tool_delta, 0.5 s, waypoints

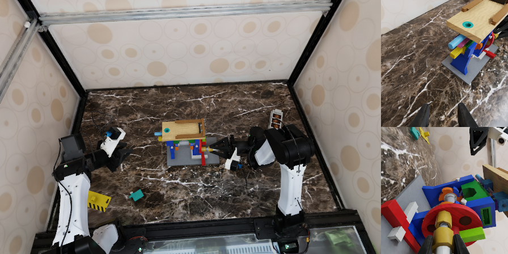R 94 847 435, -100 5 -3, -5 -95 31, 21. L -234 727 376, 59 52 62, 72 0 -69, 33. Camera 927, 0 84 54, 100 0 0

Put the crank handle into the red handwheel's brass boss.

R500502502500499499479 L500500500500500500501
